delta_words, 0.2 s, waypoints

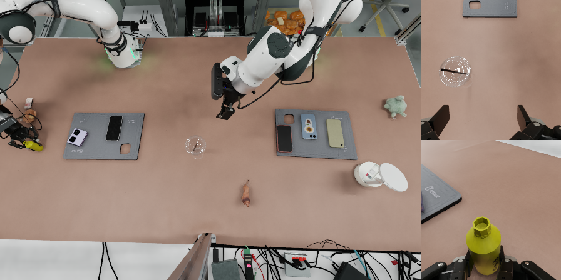R -939 1023 342, 54 63 -55, -71 -1 -70, 36. L 12 736 405, -42 91 1, 1 0 100, 89. Camera 1048, -2 94 34, 100 3 0

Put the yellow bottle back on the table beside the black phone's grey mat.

R right 2 away 2 tipaway 0 close 36 L right 0 tipaway 0
